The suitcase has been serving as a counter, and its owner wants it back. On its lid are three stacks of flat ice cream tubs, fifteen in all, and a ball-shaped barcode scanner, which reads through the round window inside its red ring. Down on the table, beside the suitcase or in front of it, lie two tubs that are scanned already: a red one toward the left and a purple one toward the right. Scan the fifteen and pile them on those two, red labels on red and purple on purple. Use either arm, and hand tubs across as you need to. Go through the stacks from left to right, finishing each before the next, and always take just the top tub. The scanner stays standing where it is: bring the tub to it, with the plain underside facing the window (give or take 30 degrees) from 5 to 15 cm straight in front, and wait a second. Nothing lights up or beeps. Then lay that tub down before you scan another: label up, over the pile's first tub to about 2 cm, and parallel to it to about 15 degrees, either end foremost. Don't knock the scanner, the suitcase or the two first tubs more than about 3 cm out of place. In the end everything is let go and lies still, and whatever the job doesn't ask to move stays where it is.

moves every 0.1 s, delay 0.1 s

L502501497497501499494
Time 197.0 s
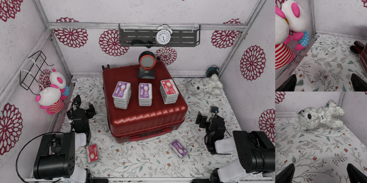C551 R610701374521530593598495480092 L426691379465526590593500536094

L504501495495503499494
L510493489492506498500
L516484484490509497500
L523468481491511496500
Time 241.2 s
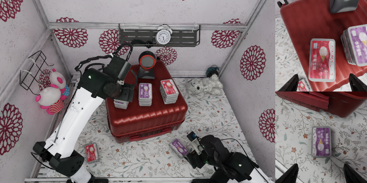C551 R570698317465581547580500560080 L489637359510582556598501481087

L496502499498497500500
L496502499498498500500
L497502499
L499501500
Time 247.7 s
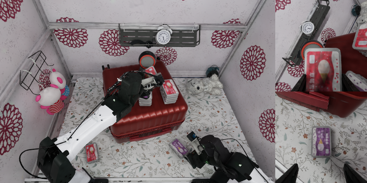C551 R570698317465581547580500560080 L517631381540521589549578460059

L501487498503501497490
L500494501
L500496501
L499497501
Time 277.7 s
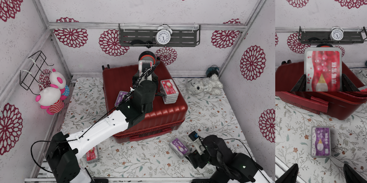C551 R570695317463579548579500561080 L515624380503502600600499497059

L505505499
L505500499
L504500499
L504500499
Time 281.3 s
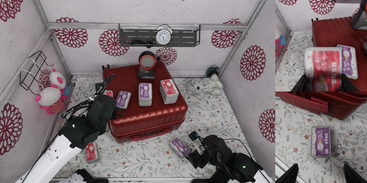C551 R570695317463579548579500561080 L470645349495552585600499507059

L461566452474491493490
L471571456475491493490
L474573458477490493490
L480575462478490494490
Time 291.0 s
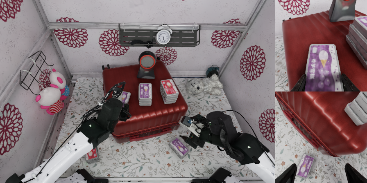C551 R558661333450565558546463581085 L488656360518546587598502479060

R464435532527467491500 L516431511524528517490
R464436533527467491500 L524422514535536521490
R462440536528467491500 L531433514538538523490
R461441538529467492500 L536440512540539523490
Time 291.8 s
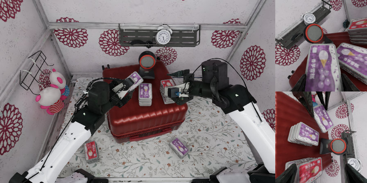C551 R536623362427545552492419558085 L498634370555521581564552443060

R486498531513486496500 L538465502538537519490
R492501524506493498500 L536470501537536518490
R497501512502496500500 L530475501531530514490
R498500506 L525479502526524511490
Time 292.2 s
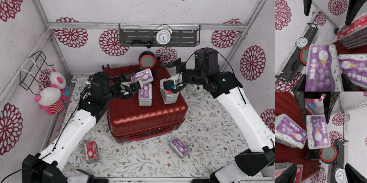C551 R531621373423542549482413545085 L508631374576514563532577445060

R499502503 L516482503518515506490
R499502503 L509483505511508502490
R499502503 L504484503507504500490
R499503503 L502484500506503499490
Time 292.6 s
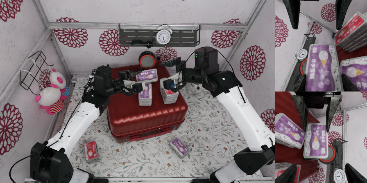C551 R531621373423541549481412544085 L512630377583512554519585451060

R499504503 L502485499505502499490
R499504502 L502486498505502499490
R499502501 L502486499505502499490
L502486499505502499490
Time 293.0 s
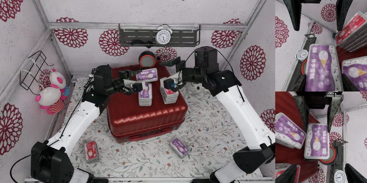C551 R531621374422541547481413545085 L512629377583512554518586452060

L502488499504502499490
L501492499503501499490
L501498500
hold
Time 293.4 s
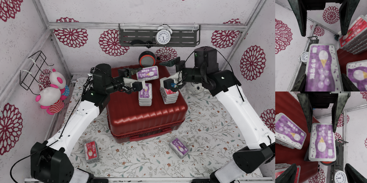C551 R531621374422541547481413545085 L513626377584509553519588455060

hold
L500502500
L500502500
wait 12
R494500505501502500500
R487499509502504501500
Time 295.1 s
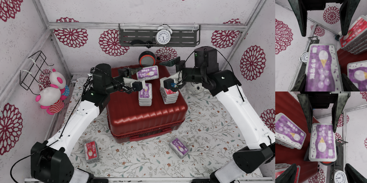C551 R531621374422541547481413545085 L513626377584508553519588456060

R482501512502504501500
R478503511501503502500
R481504509
R485503506500501501500
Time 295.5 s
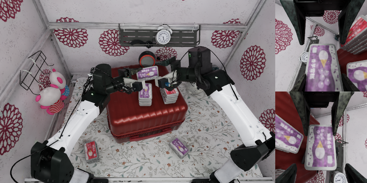C551 R526623377423541549482412544085 L513626377584509553519588456060

R488502503
R490503502499500501500
R493502501
R495500500
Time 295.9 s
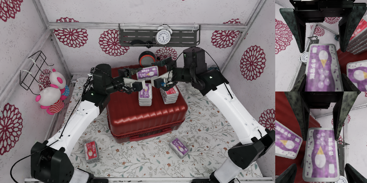C551 R523624378423541549481412544085 L513626377584509553519588456060

R496499500
R496499500
R496499500
R496499500
R497499500
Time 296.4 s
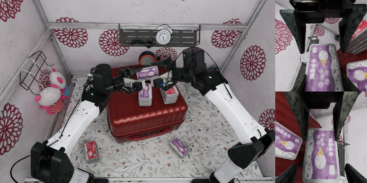C551 R523624378423541549482412545085 L513626377584509553519588456060

hold
hold
hold
hold
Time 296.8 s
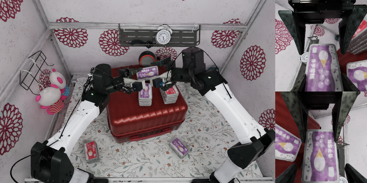C551 R522624378423540549483412545085 L513626377584509553519588456060

hold
R500500499500500500465
R500500499500500500465
R500500500500500500481
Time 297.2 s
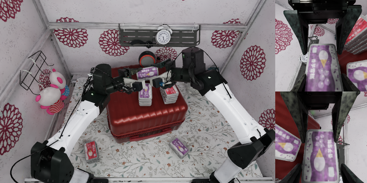C551 R522624378423540549483412545064 L513626377584509553519588456060

R500500500500500500491
R500500500500500500491
R500500500500500500491
L500500500499500500521
L500500500499500500521
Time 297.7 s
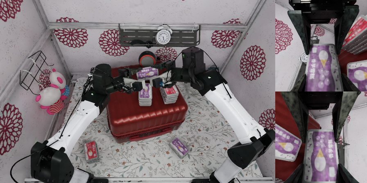C551 R522624378423541549483412545060 L513626377584509553519588456062

L500501500499500500516
hold
hold
hold
R508499499500499500490 L494500495499501501509
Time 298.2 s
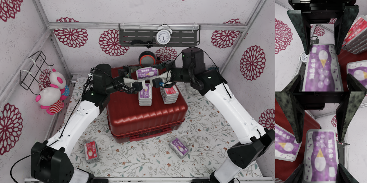C551 R522624378423541549483412545060 L513626377584509553519588456079

R515499498499498499490 L489500490499502501509
R530499487494501502490 L477500487493494497505
R544498477489505504490 L468499485488487493500
R552499455482513509490 L470500488481475487500
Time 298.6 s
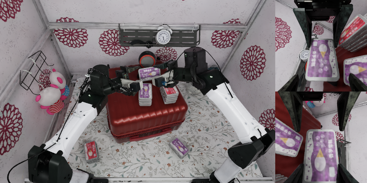C551 R527626379424542549484414549060 L509627374583511555521585452086

R553496436477520514490 L474501495477465483500
R546505424475523517490 L482507499474460481500
R541515426474526517490 L488512498473460479500
R537535433473527516490 L488516499474459479500
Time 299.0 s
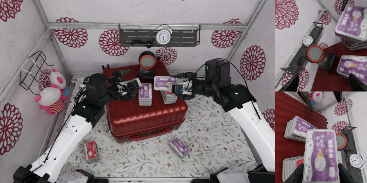C551 R542626360429544555504425566059 L504625369567512573547570446086

R533548441471527516490 L487517498475459479500
R534560448471528515490 L489517495477458479500
R534563453471529515490 L489513493479458478500
R533567458472529515490 L491509491481457477500
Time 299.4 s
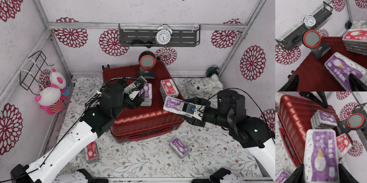C551 R551638341435548559528443577059 L506631366546522586571548450086

R533569463473530515490 L492512490482456476500
R529573474474530515490 L494516488484458477500
R525573482476530516490 L496519486486459478500
R519576493477529515490 L499517488489466482500
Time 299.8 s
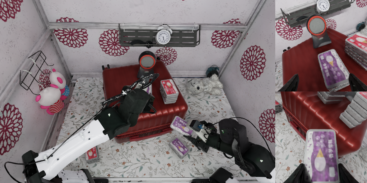C551 R561662326443556561557473578059 L510634360517535592595519475086

R514573500480528515490 L502513490491473485500
R508563504486523513490 L505506495496484490500
R504555505491517511490 L510499498499493494500
R501542505497511507490 L507497500501497498500
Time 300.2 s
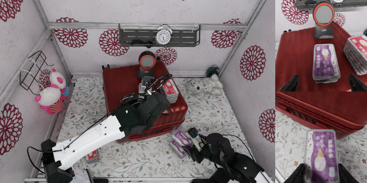C551 R565689323453566558575497565059 L514638357503542591600502496086

R500534505500506505490 L504496501
R499524504502503503490 L501497501
R500519504503501502490 L500498502
R500513503503500501490 L500498502
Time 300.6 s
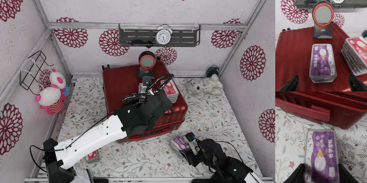C551 R565702322455568557579502561060 L515638357504542591600499496086

R500511503503500500490 L500498502
R501509502 L500498501
R502508501502500499490
R502506501
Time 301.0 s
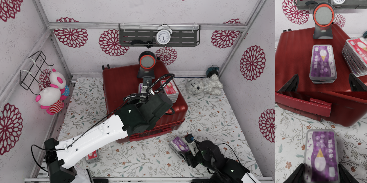C551 R566706322455569557579502561060 L516637357502541591600500498086

R501503502
R501503502
R501503502
R502503501
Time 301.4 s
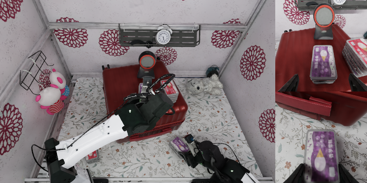C551 R566706322455568557579502561060 L515637357501541591600501498086

R502503501
R502502501
hold
hold
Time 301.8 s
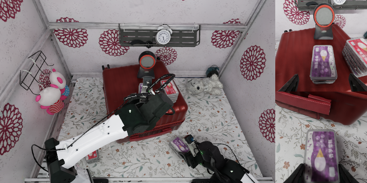C551 R566707322455568558580501561060 L515637357501541591600501498086

hold
hold
hold
hold
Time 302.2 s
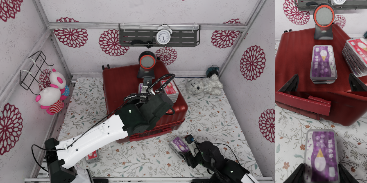C551 R566707322455568558579500561060 L515637357501541591600501498086

R500501500500500500521 L503503506501501498500
R500501500500500500521 L505505512502502496500
R500501500500500500515 L506512517502502496500
R501502499 L505519519501502497500
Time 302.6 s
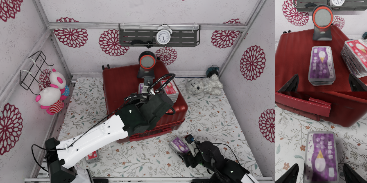C551 R566706323455567559579500561079 L517637358503540592600500497086

R501498499 L501518518500501498500
R502494499497500498500 L500517515499501499500
R507485492494501496500 L499516511498500500500
R512476486492501494500 L498517508
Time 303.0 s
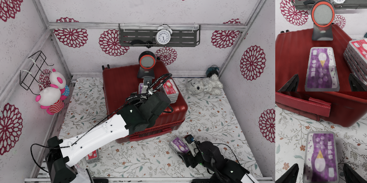C551 R566706323455568558579500561079 L516641362502539592600501497086

R515469480493500495500 L498514505
R519473475494500495500 L498511504
R513476481498500499500 L499507504
R506477490502500502500 L499506504
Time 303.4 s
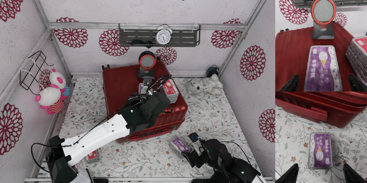C551 R569696319456569558579500561079 L516644363502540592600502497086

R502485496 L498507503
R501490498 L499505502
R501492498 L500502501
R501493498
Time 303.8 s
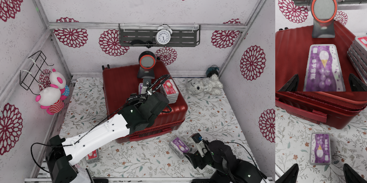C551 R570693318455568559579499561079 L516646364502541591600501497086

R501492498
R501493498
R500494498
R500498498
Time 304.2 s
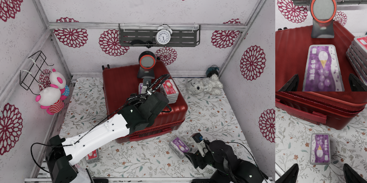C551 R570691318455567559579499561079 L516646364503541591600500497086

hold
hold
hold
hold
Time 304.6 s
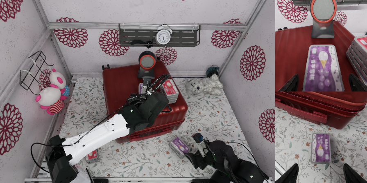C551 R570691317455568559579500561079 L516646364503541591600500497086

hold
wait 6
R497493504502497499507 L499499499500500501464
R495487507505494497507 L499499499500500501464
R487471514510487493500 L499500499500500501480
